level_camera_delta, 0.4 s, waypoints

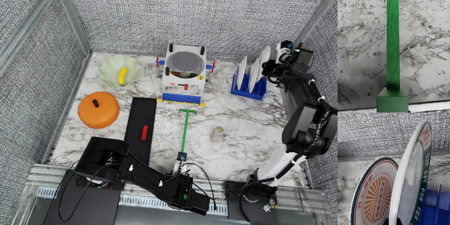R 444 654 645, -17 53 83, 96 27 2, 5. L 52 808 196, 11 80 59, 99 -1 -17, 20. Camera 871, 1 86 51, 100 -1 0

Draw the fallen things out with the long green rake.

R498529495490501502495 L502502501498499501480
